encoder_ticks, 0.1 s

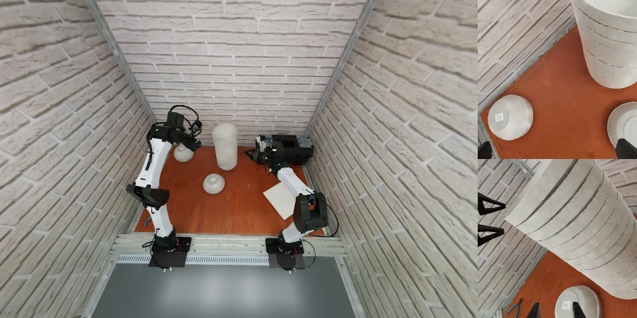R joints 11 91 69 8 -49 32, 426 -97 293, 48 86 -16, 58 -45 -67, 23. L joints -10 112 137 -73 5 32, 469 207 341, 64 -20 -74, -59 -75 -30, 93. Camera -112 -50 877, 64 0 -77, 1 -100 1
2174,3088,2836,2140,1488,2408,23,1935,3323,3611,1217,2102,2415,93

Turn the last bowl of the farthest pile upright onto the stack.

2251,3158,2882,1897,1608,2628,24,2005,3364,3484,1129,2248,2813,93
